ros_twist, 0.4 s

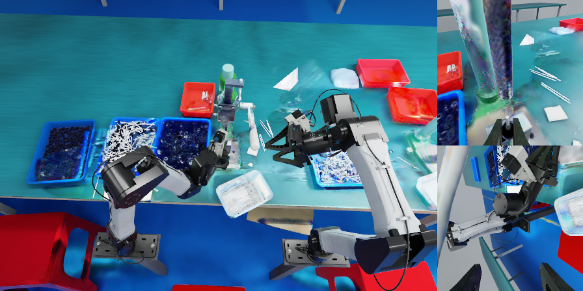R 199 -129 286, 4 86 -51, -7 -51 -86, 61. L 351 0 77, 89 -40 -23, -41 -91 -2, 13. Camera -165 14 904, 52 1 -85, 3 -100 1

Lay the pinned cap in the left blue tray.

right_twist: {linear: {x: 0.003, y: -0.040, z: -0.116}, angular: {x: -0.69, y: -1.24, z: 0.75}}
right_gripper: {position: 0.011}
left_twist: {linear: {x: -0.067, y: 0.009, z: 0.021}, angular: {x: 0.00, y: 0.02, z: -0.01}}
left_gripper: {position: 0.000}
